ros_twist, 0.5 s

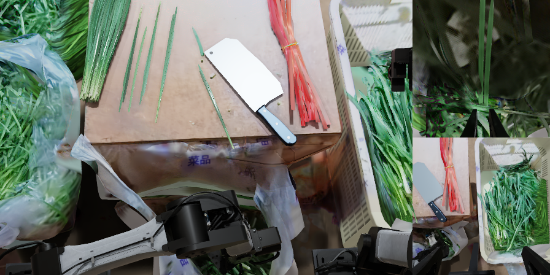R 273 -358 696, 46 -2 -89, -3 -100 1, 95. L 88 -46 107, 9 7 -99, 56 -83 -1, 16. Camera -140 20 1419, 39 -2 -92, -5 -100 0

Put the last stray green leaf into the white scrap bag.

right_twist: {linear: {x: 0.000, y: 0.000, z: 0.000}, angular: {x: 0.00, y: 0.00, z: 0.00}}
right_gripper: {position: 0.095}
left_twist: {linear: {x: 0.000, y: -0.001, z: 0.045}, angular: {x: 0.00, y: 0.00, z: 0.00}}
left_gripper: {position: 0.015}
